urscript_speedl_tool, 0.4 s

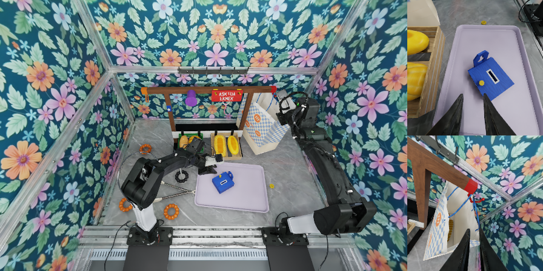R 371 502 577, 9 29 95, 83 -55 9, 18. L 66 804 418, 73 69 0, -3 3 -100, 33. Camera 901, 1 78 63, 100 -1 0

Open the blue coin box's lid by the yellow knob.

speedl(in_tool([0.000, 0.000, 0.000, 0.00, 0.00, 0.00]), a=5) # right
rq_move(207) # right
speedl(in_tool([-0.024, -0.015, -0.019, -0.14, 0.18, 0.14]), a=5) # left
rq_move(173) # left
